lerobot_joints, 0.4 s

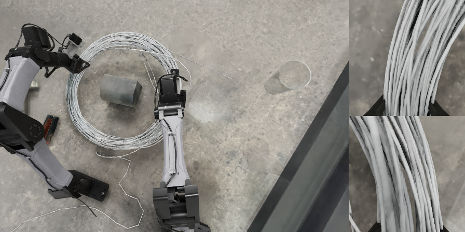R joints 26 132 104 -33 6 9, 507 2 46, 46 12 -88, 25 -97 1, 46. L joints 29 139 119 -49 19 42, 510 454 50, 44 -11 -89, -28 -96 -2, 45. Camera 340 -90 727, 11 9 -99, 35 -94 -4
{"right_j1.pos": 26.2, "right_j2.pos": 132.4, "right_j3.pos": 104.4, "right_j4.pos": -33.3, "right_j5.pos": 6.1, "right_j6.pos": 9.3, "right_grip.pos": 50, "left_j1.pos": 28.9, "left_j2.pos": 139.3, "left_j3.pos": 119.5, "left_j4.pos": -48.7, "left_j5.pos": 18.8, "left_j6.pos": 42.0, "left_grip.pos": 49}

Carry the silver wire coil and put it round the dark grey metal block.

{"right_j1.pos": 25.9, "right_j2.pos": 136.1, "right_j3.pos": 102.1, "right_j4.pos": -27.1, "right_j5.pos": 5.6, "right_j6.pos": 9.3, "right_grip.pos": 3, "left_j1.pos": 29.0, "left_j2.pos": 142.5, "left_j3.pos": 116.4, "left_j4.pos": -42.6, "left_j5.pos": 20.4, "left_j6.pos": 40.7, "left_grip.pos": 0}
